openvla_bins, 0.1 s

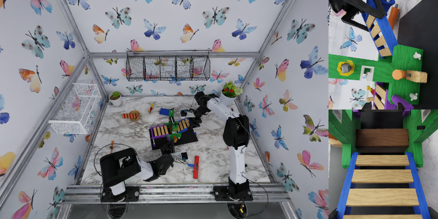R 157 91 930, -54 62 57, -20 -75 63, 83. L 47 207 839, 35 -57 75, 20 82 53, 26. Camera 881, 0 -63 -78

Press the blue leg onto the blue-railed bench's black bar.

129 129 130 126 123 132 112 128 128 128 128 128 128 71
